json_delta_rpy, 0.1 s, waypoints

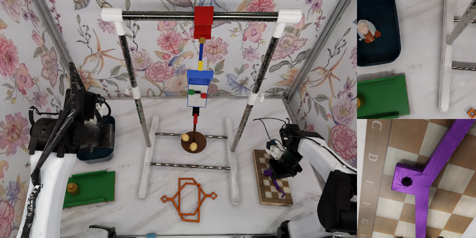R 234 -334 80, -4 0 -100, 18 -98 -1, 28. L 249 287 344, 55 1 -84, 1 -100 0, 52. Camera -129 59 887, 64 0 -77, -1 -100 0

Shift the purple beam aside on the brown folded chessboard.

{"right": {"position": {"x": 9.3, "y": -1.8, "z": -12.9}, "rotation": {"roll": 0.1, "pitch": -2.3, "yaw": 0.0}, "grip": 0.29}, "left": {"position": {"x": 0.4, "y": -0.5, "z": 0.9}, "rotation": {"roll": 0.0, "pitch": -0.6, "yaw": -0.4}, "grip": 0.54}}
